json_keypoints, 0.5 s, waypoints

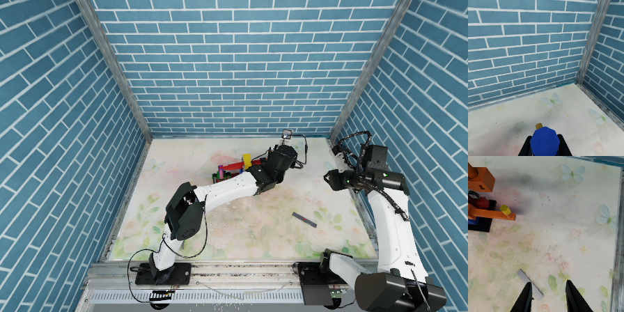R 275 -322 259, 60 14 -79, 23 -97 0, 30. L 393 -169 304, 90 -39 -20, -39 -92 8, 22. Camera -123 35 861, 64 0 -77, 0 -100 -1
{"right": {"points": [203.2, -339.1, 353.8, 269.2, -297.7, 259.2, 280.7, -346.4, 259.2]}, "left": {"points": [285.0, -122.1, 328.0, 384.6, -188.6, 306.1, 400.8, -150.2, 302.8]}}

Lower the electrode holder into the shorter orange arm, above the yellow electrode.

{"right": {"points": [204.0, -338.3, 353.2, 269.9, -297.2, 258.4, 281.4, -345.9, 258.4]}, "left": {"points": [284.7, -123.6, 325.7, 388.5, -180.0, 302.1, 396.2, -161.6, 300.6]}}
